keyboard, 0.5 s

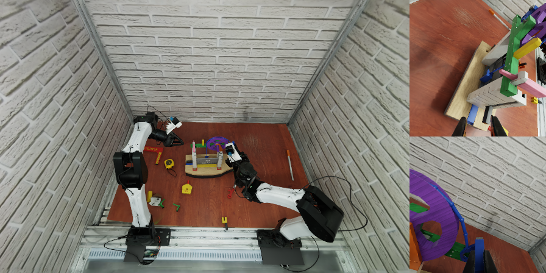R 159 673 468, -7 -1 100, 87 -49 6, 9. L -117 710 520, 84 53 4, 33 -46 -82, 25. Camera 915, 1 79 62, 100 -2 0

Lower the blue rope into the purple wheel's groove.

R> a9 f10 k1 j9 x9 L> x1
